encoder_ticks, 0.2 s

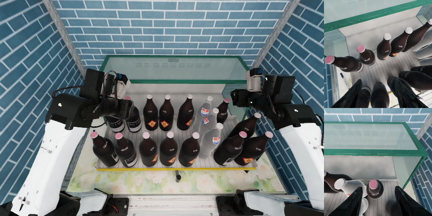R joints 4 74 88 -45 1 0, 374 -289 385, 86 2 -50, 3 -100 1, 59. L joints -19 79 108 -75 0 0, 300 199 383, 66 -24 -72, -34 -94 0, 60. Camera -61 61 798, 65 -2 -76, -1 -100 1
2090,2889,3054,1532,2056,2054,59,1828,2949,3280,1189,2052,2049,60

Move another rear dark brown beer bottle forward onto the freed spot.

2101,2919,3059,1482,2045,2045,60,1828,2949,3280,1189,2052,2049,60
